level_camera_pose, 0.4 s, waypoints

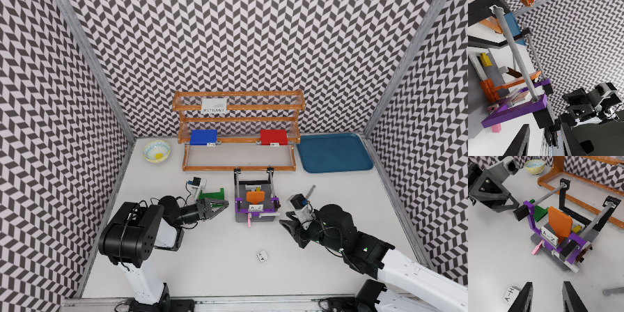R 145 711 329, -63 51 59, 70 6 71, 32. L -48 736 395, 96 -1 28, 9 -93 -35, 33. Camera 875, -2 77 64, 100 2 0
R536678332437551559570506571032 L488684349596499528509407465033

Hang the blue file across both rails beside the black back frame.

L485684355592501538529434431033
